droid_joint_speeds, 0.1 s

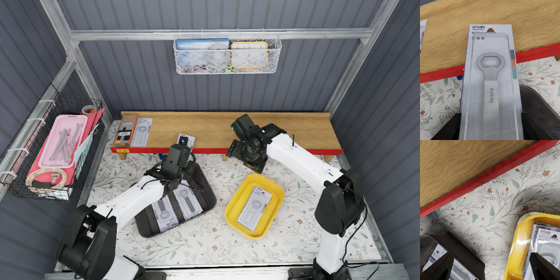R joints 34 109 99 -61 5 61, 374 -74 162, 30 11 -95, -45 -86 -24, 86. L joints -28 86 55 -15 -21 -3, 386 167 143, 73 1 -68, -17 -97 -19, 68. Camera -107 54 902, 62 -1 -78, -2 -100 -1

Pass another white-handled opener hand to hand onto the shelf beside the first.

[-0.07, -0.05, -0.10, -0.04, 0.00, -0.05, 0.07, 0.41, 0.28, 0.36, -0.05, 0.33, 0.07, 0.42]
